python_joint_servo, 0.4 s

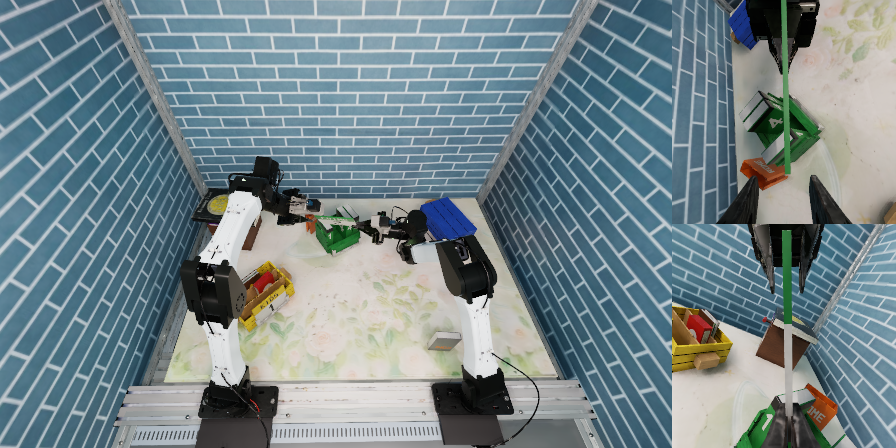R joints 16 133 77 70 -68 -15, 458 -15 191, 9 99 9, 87 -12 48, 3. L joints -9 114 117 -64 39 90, 443 127 260, 27 -68 -68, -87 13 -48, 36. Camera -130 60 895, 65 -1 -76, -1 -100 1
right.servo_j([0.286, 2.325, 1.350, 1.223, -1.192, -0.263])
right.gripper.move(0.003)
left.servo_j([-0.162, 1.990, 2.036, -1.118, 0.680, 1.563])
left.gripper.move(0.036)

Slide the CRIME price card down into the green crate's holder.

right.gripper.move(0.000)
left.servo_j([-0.205, 1.982, 1.986, -1.051, 0.631, 1.509])
left.gripper.move(0.035)
